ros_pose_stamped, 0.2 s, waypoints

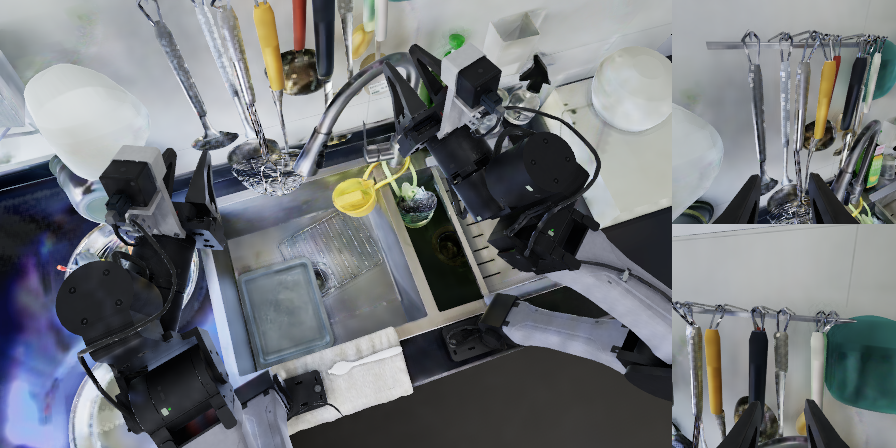R 301 -69 519, 93 27 25, 26 -96 6, 34. L 268 193 494, 92 -38 -1, -38 -92 0, 36. Camera 7 103 908, 33 -10 -94, -30 -96 0
right_pose: {position: {x: 0.3011, y: -0.0694, z: 0.5192}, orientation: {x: -0.601, y: -0.106, z: -0.787, w: 0.086}}
right_gripper: {position: 0.0338}
left_pose: {position: {x: 0.2682, y: 0.1926, z: 0.4939}, orientation: {x: 0.699, y: -0.139, z: 0.688, w: 0.138}}
left_gripper: {position: 0.0364}

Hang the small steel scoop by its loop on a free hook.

right_pose: {position: {x: 0.3012, y: -0.0703, z: 0.5101}, orientation: {x: -0.609, y: -0.105, z: -0.782, w: 0.075}}
right_gripper: {position: 0.0339}
left_pose: {position: {x: 0.2681, y: 0.1925, z: 0.4939}, orientation: {x: 0.699, y: -0.139, z: 0.687, w: 0.139}}
left_gripper: {position: 0.0375}
